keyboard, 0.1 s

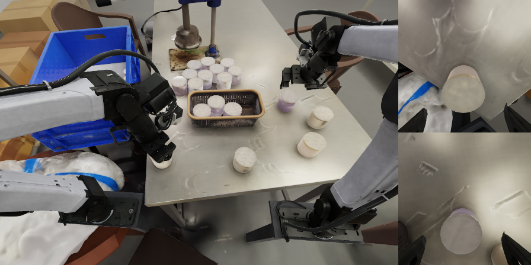R 338 463 501, 3 93 37, 100 0 -8, 91. L -137 464 257, 8 99 9, 73 0 -69, 91. Camera 562, -2 83 55, 100 3 0

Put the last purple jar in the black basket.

R> r1
